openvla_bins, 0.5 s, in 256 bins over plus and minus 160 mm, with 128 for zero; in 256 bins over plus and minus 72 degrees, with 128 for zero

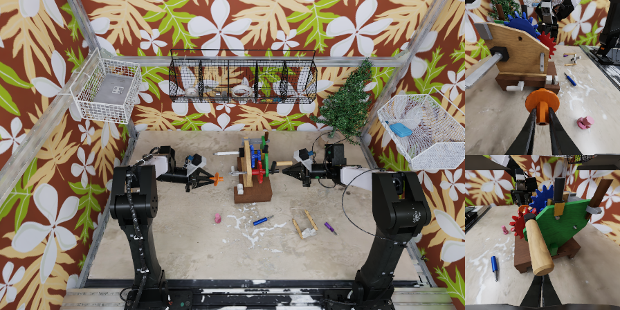R 203 63 920, -94 3 34, 21 -74 63, 0. L -83 92 915, 95 14 28, 9 73 -67, 16. Camera 874, 0 -64 -77

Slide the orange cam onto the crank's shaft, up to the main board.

128 128 128 128 128 128 0 127 128 129 128 128 128 0
